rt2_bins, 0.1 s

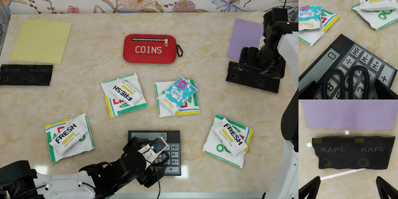R 466 -348 79, 15 -5 -99, -29 -96 0, 91. L 195 -8 39, 52 -59 -62, -79 -61 -8, 91. Camera -8 1 864, 42 1 -91, 0 -100 -1

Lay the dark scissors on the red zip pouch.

0 128 128 128 128 128 128 0 128 128 128 128 128 128 2
